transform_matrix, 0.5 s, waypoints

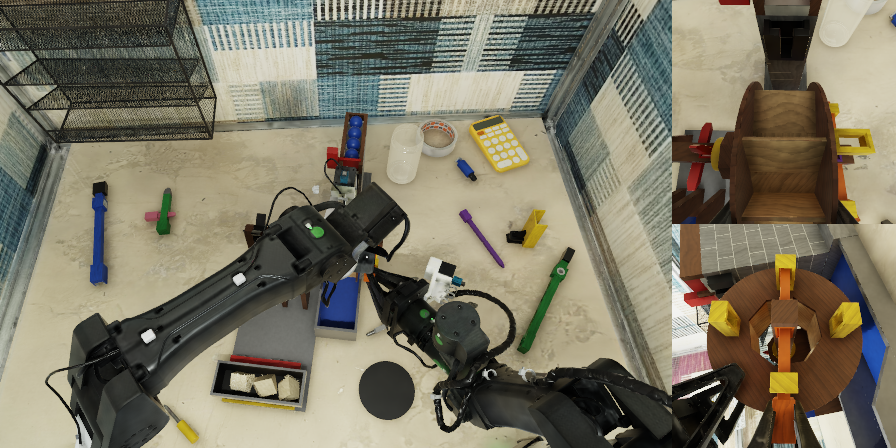R 311 -114 124, 79 59 -16, -23 4 -97, 13. L 356 -67 163, 52 -8 -85, -16 -99 0, 58. Camera 19 -46 827, 49 -2 -87, -5 -100 -1
right matrix: 0.568 -0.226 0.791 0.311 -0.807 0.036 0.590 -0.114 -0.162 -0.973 -0.162 0.124; gripper: 0.013
left matrix: 0.837 -0.158 0.525 0.356 -0.134 -0.987 -0.083 -0.067 0.531 -0.001 -0.847 0.163; gripper: 0.058

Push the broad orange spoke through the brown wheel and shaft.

right matrix: 0.565 -0.227 0.793 0.313 -0.809 0.035 0.586 -0.114 -0.161 -0.973 -0.164 0.123; gripper: 0.000
left matrix: 0.837 -0.161 0.523 0.354 -0.140 -0.987 -0.081 -0.067 0.529 -0.005 -0.849 0.164; gripper: 0.017
